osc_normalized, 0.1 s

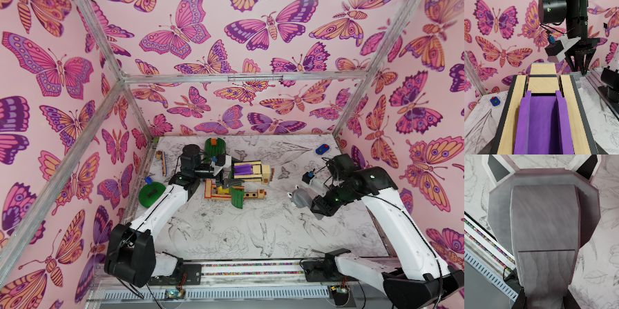R 171 -226 225, 10 27 -96, 64 -76 -14, 28. L 275 40 309, -3 -100 -5, -98 4 -22, 66. Camera -105 73 888, 62 0 -78, -2 -100 -1

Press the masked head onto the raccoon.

[0.014, 0.010, 0.058, 0.061, -0.074, 0.064, 1.00, 0.000, 0.000, 0.000, 0.000, 0.000, 0.000, 0.46]
